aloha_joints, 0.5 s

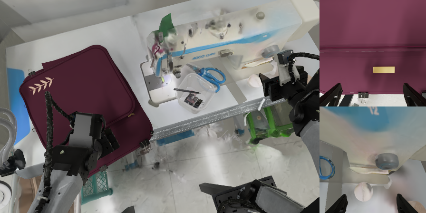R joints -38 78 41 1 -24 -34, 341 -433 134, 83 -14 -55, 0 -97 24, 72. L joints -23 85 56 -47 -10 -35, 287 163 76, 29 8 -96, 23 -97 -1, 93. Camera 143 -10 751, 30 -7 -95, -29 -96 -1
[-0.395, 1.487, 0.979, -0.822, -0.183, -0.609, 1.00, -0.669, 1.369, 0.715, 0.015, -0.420, -0.592, 0.77]

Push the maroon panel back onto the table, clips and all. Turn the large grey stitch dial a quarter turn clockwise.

[-0.397, 1.545, 0.913, -0.676, -0.209, -0.638, 1.00, -0.721, 1.536, 0.655, 0.419, -0.533, -0.623, 0.78]
